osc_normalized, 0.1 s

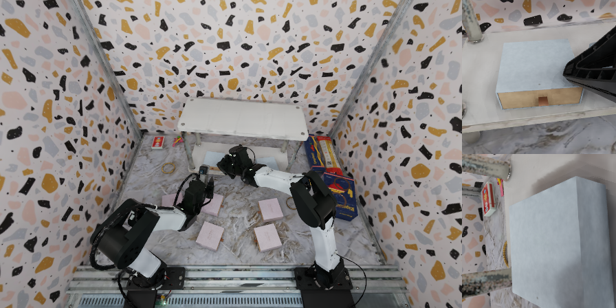R 446 89 120, 57 61 -54, -15 -58 -80, 1. L 368 141 120, 93 -18 -33, -20 -98 -2, 44. Camera -117 52 870, 64 -2 -77, -1 -100 2

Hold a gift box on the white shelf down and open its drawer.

[-0.001, 0.000, -0.002, 0.000, 0.000, 0.000, 0.94, 0.008, -0.017, -0.009, -0.005, 0.003, 0.001, 0.08]
